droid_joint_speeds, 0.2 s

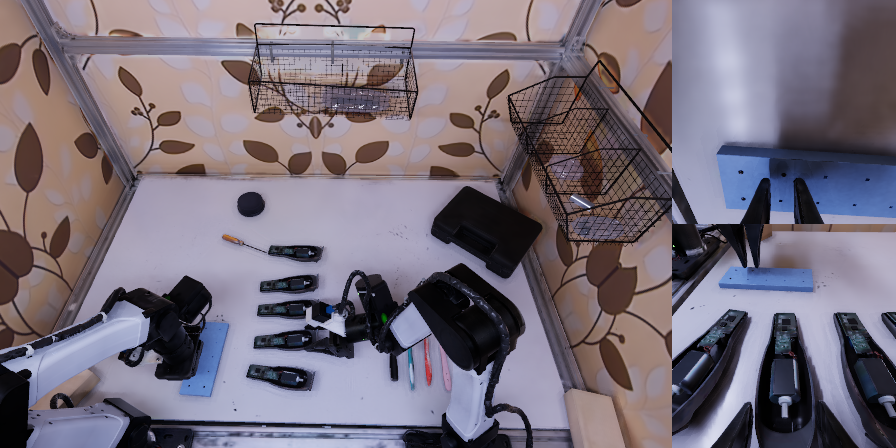R joints 32 106 29 34 -51 -36, 217 -12 30, -2 91 -41, 100 2 -1, 41. L joints -26 71 35 -55 0 -117, 148 234 31, -1 1 -100, 100 1 -1, 13. Camera -146 -72 862, 64 1 -77, 1 -100 0

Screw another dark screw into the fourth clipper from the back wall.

[0.00, 0.00, 0.00, 0.00, 0.00, 0.00, 0.61, 0.01, 0.04, -0.06, 0.10, 0.00, 0.02, 0.86]
